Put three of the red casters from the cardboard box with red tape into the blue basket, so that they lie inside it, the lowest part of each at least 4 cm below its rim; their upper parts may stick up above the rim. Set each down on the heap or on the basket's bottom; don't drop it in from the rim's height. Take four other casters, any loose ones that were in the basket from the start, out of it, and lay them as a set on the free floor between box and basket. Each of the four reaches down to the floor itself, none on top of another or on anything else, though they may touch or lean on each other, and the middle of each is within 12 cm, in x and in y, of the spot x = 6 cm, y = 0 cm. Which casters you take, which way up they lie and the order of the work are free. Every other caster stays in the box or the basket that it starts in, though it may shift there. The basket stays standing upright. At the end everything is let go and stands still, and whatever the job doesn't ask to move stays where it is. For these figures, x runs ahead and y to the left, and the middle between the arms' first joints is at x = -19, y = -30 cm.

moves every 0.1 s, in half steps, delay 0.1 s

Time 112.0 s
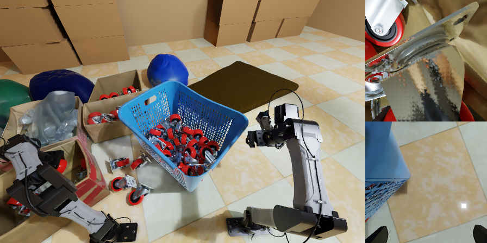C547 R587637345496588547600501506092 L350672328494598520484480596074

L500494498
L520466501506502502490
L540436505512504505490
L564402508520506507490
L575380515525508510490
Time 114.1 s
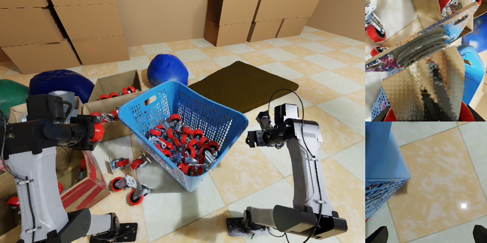C547 R587637345496588547600501506092 L419610337510574566505433574074

L562470528507502488490
L542484529503500490490
L542490535501498490490
L549488542503498492490
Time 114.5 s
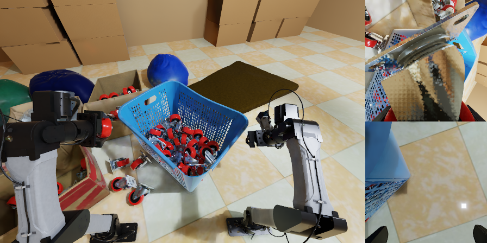C547 R587637345496588547600501506092 L430604337518569570505428569074

L565480545505502490490
L543484541503498492490
L545488547503496492490
L555494552502498494490
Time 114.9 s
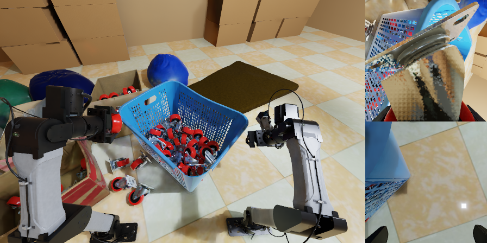C547 R587637345496588547600501506092 L440600339525565571505426567074

L570494557503500492490
L549498552500496494490
L546510557498496496490
L554516564498496498490
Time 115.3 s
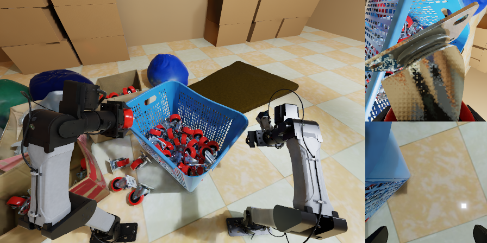C547 R587637345496588547600501506092 L451598343531563571505424565074

L569522571496500496490
L552524562
L548534563494496500490
L550536564494498500490
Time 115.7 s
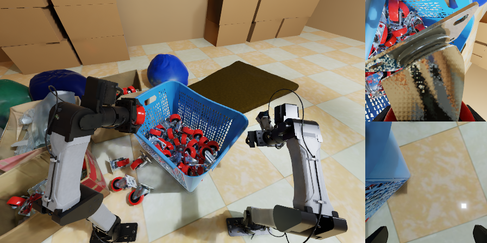C547 R587637345496588547600501506092 L460600349535564569505426567074

L559544570492500499490
L546546561490498501490
L546552561488498503490
L546554557490500501490
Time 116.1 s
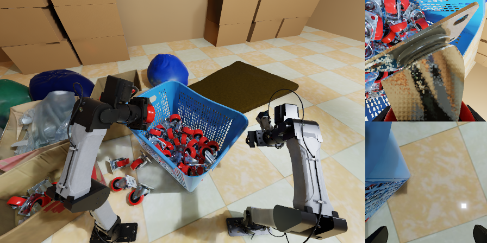C547 R587637345496588547600501506092 L468605356537566565506429570074

L552562560488502501490
L543558551488500503490
L543578549480500505490
L545582551480502503490
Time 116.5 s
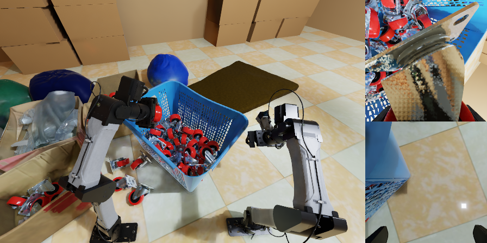C547 R587637345496588547600501506092 L474611362538569561507432573074

L547586549480504503490
L539570541484502501490
L539582539480502503490
L539594541478502504490
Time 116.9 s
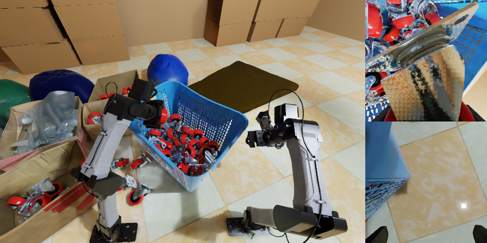C547 R587637345496588547600501506092 L478620367538574555509438578074

L543608547474504504490
L537594539478504504490
L536596537478502504490
L534592534480502503490
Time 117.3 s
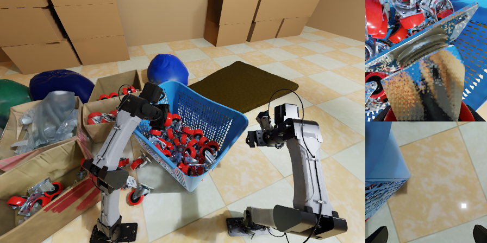C547 R587637345496588547600501506092 L483631371537580547512446583074

L536600537478502502490
L530590530480502505490
L526602528477502506490
L524600528480502505490
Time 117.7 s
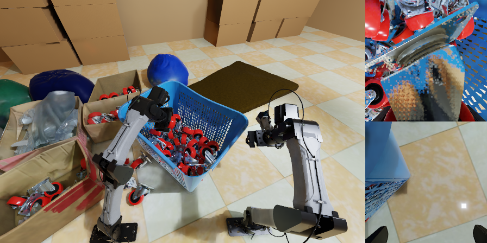C547 R587637345496588547600501506092 L486642375536584539514453587074

L524600528480502505490
L521588521484500505490
L515594515486500505490
L509586509490500503490
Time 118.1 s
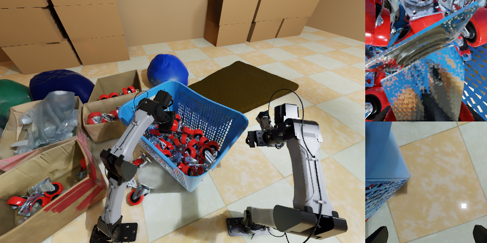C547 R587637345496588547600501506092 L489651378536587534515459590074

L504578498490500503490
L501540492
L501512492
L497506490
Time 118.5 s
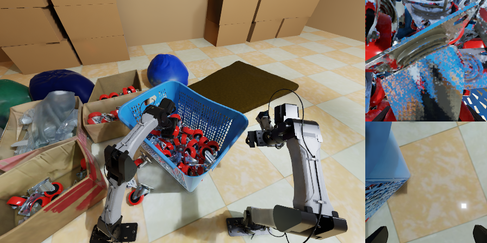C547 R587637345496588547600501506092 L490665380534589529516464592074

L497514492498498500490
L497522492
L497528492
L497532492
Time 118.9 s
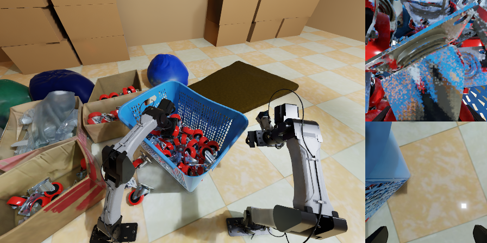C547 R587637345496588547600501506092 L490665380535588531516462591074

L495536490494498504490
L493538489492498505490
L493538489492498505490
L493538489490498505490
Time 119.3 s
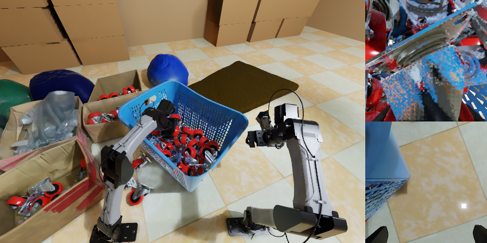C547 R587637345496588547600501506092 L490665380536587533515460590074

L493538487490498505490
L491538487490498505490
L491538489490498505490
L491538489490498505490
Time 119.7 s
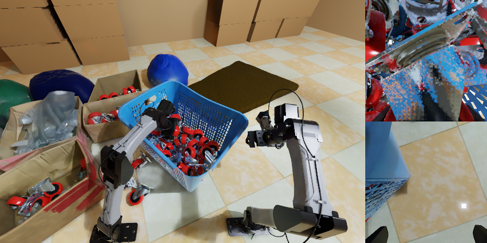C547 R587637345496588547600501506092 L490665380536587533515460590074

L491538487490498505490
L491538487490498505490
L491538489489498507490
L491538489489498507490
L491538489489498507490
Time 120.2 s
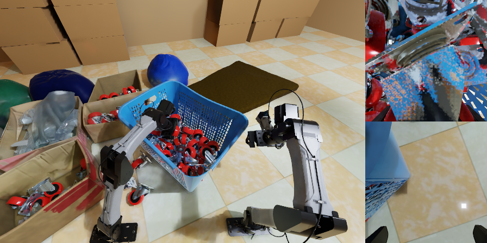C547 R587637345496588547600501506092 L490665380537587533515459590074

L493538489490498505490
L493538489490498505490
L491538487490498505490
L491538489489498507490
L491538489489498507490
L491538489489498507490
L493538489490498505490
L493538487488498505490
L493538487487498507490
L491538489489498507490
L491538489489498507490
L491538489489498507490
L493538489489498507490
L493538489488498505490
L493538487488498505519
L493538489490498505519
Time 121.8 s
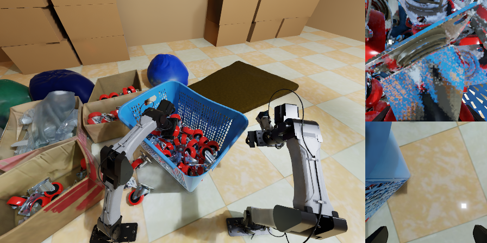C547 R587637345496588547600501506092 L490665380537587533515459590074

L491538489489498507516
L491536491489498507500
L493536491490498505500
L493536491490498505500
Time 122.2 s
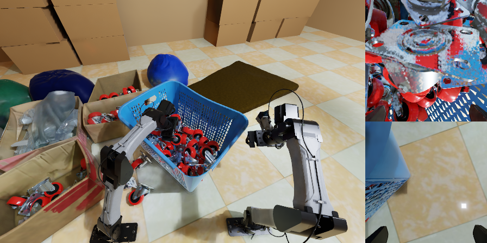C547 R587637345496588547600501506092 L490665379537587532515460590091

L493534491492498505500
L492536493492498505500
L483508485491498507500
L474480476490498505500
L466434470496498504500
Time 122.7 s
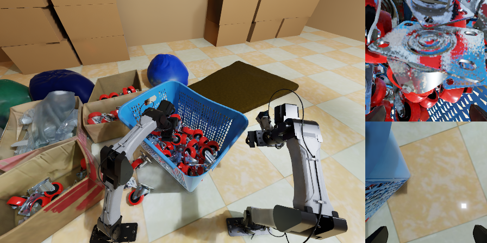C547 R587637345496588547600501506092 L489665378536589530516463591091

L466398472506500502500
L466380466516500503500
L470378466524502504500
L469386460530504506500
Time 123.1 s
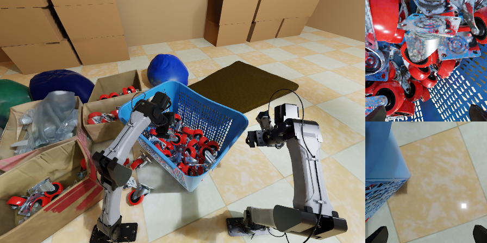C547 R587637345496588547600501506092 L486646371537587533517459590091

L465396457531506510500
L456408445531508516500
L444416442531510518500
L422434440528510524500
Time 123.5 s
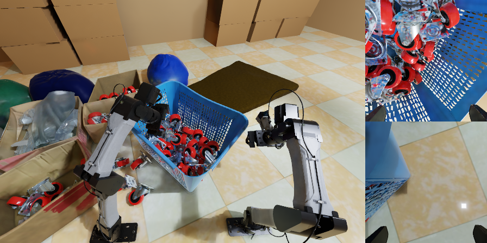C547 R587637345496588547600501506092 L480623361539578548520442579091

L408450439524510530500
L407492453514510535500
L407526476503508536500
L413548488497508538500
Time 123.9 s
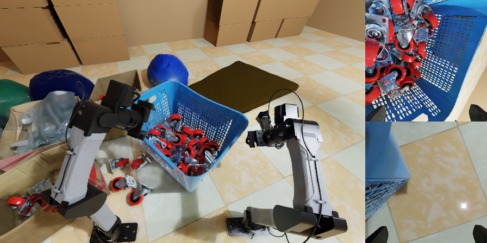C547 R587637345496588547600501506092 L467607348537571560529430565091

L438554500492506532500
L440556498490506531500
L432562495488506531500
L418568492486508533500
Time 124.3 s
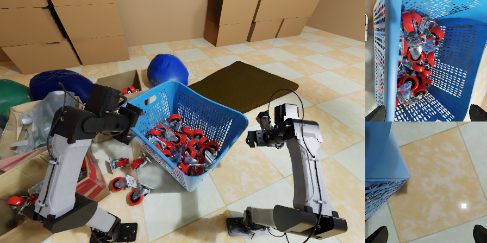C547 R587637345496588547600501506092 L455609344530573561539432562091

L438560496486508527500
L440560494484510527500
L436568494482510529500
L424574491480510531500
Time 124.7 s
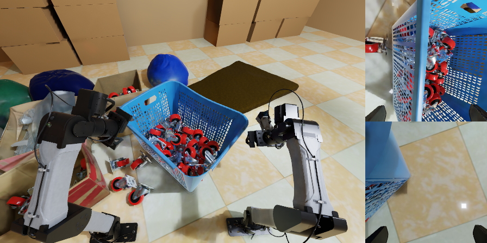C547 R587637345496588547600501506092 L443613341522577560548438562091

L442564494480510525500
L440562492480510525500
L434568491478510525500
L423574487474510528500
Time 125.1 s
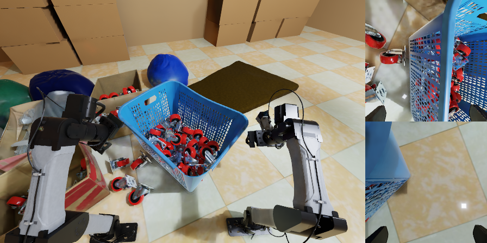C547 R587637345496588547600501506092 L433617338513581557556446563091

L442564492476510522500
L441562490476512522500
L433568485474512522500
L421572478472510524500
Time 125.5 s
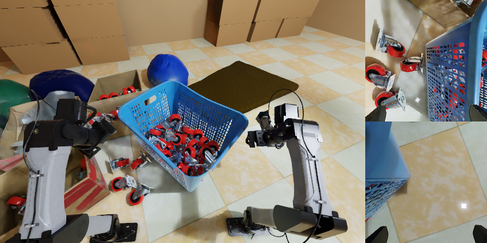C547 R587637345496588547600501506092 L422622335505585553563456564091

L441564484475510518500
L441562480475512518500
L434566473473510518500
L424570467469510520500
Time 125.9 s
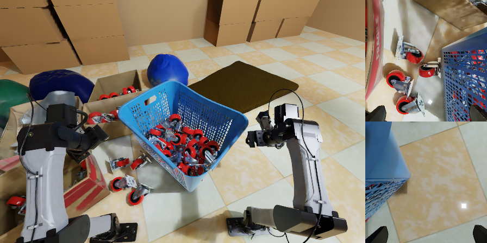C547 R587637345496588547600501506092 L412627331498588548568466565091

L440562476473510516500
L438562472471512516500
L430562465469510516500
L421564458467510518500
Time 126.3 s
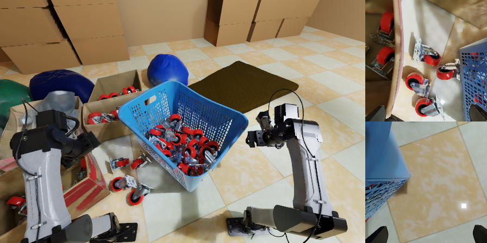C547 R587637345496588547600501506092 L402632326492591541573477564091

L436558467469510514500
L436558465467512512500
L431560461465514512500
L421568452461514511500
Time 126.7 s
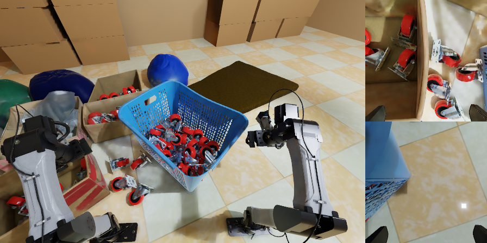C547 R587637345496588547600501506092 L393636320486593534576489564091

L436562463465512508500
L434566467464514503500
L428574467462516501500
L421582460456518501500
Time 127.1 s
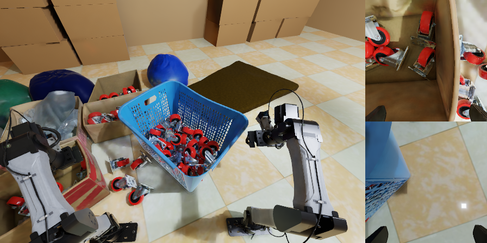C547 R587637345496588547600501506092 L384640314481595525580500560091

L440572468462516499500
L448582472462518497500
L450594472458520495500
L450602470457518491500
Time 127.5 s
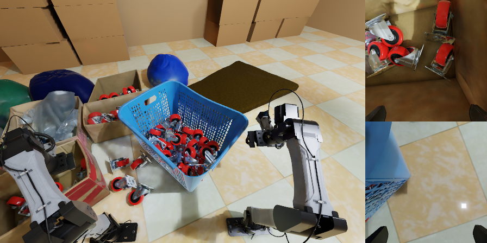C547 R587637345496588547600501506092 L375646310479597515584510553091

L458608471453520489500
L466604472455520489500
L474598472459520489500
L480582475465514490500
